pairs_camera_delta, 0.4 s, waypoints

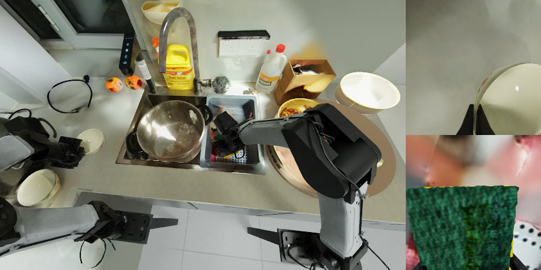R 112 63 702, -2 28 96, 95 -31 11, 70. L -472 73 593, -15 17 97, 15 -97 19, 5. Camera 578, -5 -49 -87

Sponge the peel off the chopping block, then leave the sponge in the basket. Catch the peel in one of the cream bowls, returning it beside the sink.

R: position x=-1 y=-6 z=+0 rotation rx=+0.4 ry=+0.1 rz=+0.3 grip=-15 | L: position x=+1 y=+3 z=+0 rotation rx=-0.9 ry=-0.1 rz=-0.1 grip=-5
